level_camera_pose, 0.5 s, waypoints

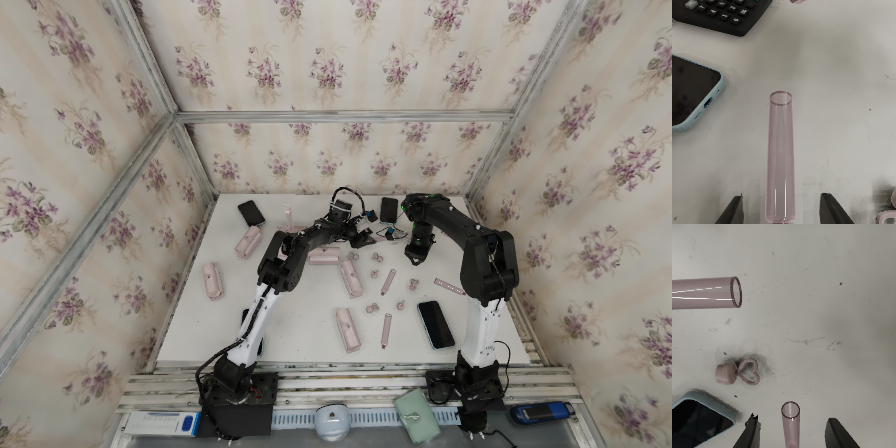R 282 789 500, 11 99 -7, 52 0 86, 39. L 145 838 629, 83 53 18, 22 0 -98, 44. Camera 875, 1 77 63, 100 -1 0
R570697375511599493552500586039 L536710407583553518522500402044

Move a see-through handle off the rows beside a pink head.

L545715409583553518522500402043
